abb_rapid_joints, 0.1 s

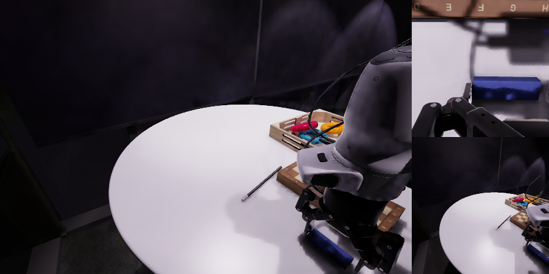R joints 19 6 17 -149 -7 154 -52, 352 260 10, -1 -1 -100, -99 -10 1, 88. Camera 257 557 387, 78 -38 -49, -46 -89 -4
MoveAbsJ [18.5,6.3,16.5,-149.0,-7.4,154.2,-51.8], vmax, fine, tool0;
g_MoveTo 87.7;

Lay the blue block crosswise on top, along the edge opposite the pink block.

MoveAbsJ [18.4,6.4,16.3,-149.0,-7.7,154.7,-51.7], vmax, fine, tool0;
g_MoveTo 87.6;
